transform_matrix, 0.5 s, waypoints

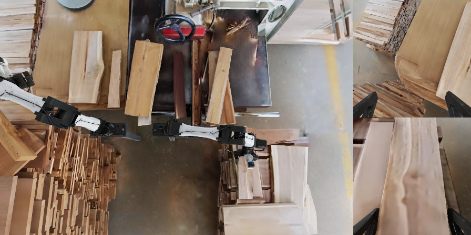R -191 -668 -176, -76 -3 -65, -3 100 -1, 94. L 203 526 260, 47 34 -82, 39 -91 -15, 95. Camera -112 -217 1087, 17 0 -98, 1 -100 0
right matrix: -0.648 -0.025 -0.762 -0.191 -0.007 1.000 -0.027 -0.668 0.762 -0.013 -0.648 -0.176; gripper: 0.094
left matrix: 0.794 0.388 0.468 0.203 0.247 -0.909 0.335 0.526 0.556 -0.150 -0.817 0.260; gripper: 0.095

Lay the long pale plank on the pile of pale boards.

right matrix: -0.643 -0.015 -0.765 -0.192 -0.004 1.000 -0.016 -0.669 0.766 -0.007 -0.643 -0.157; gripper: 0.095
left matrix: 0.793 0.388 0.470 0.203 0.246 -0.910 0.335 0.526 0.557 -0.150 -0.817 0.260
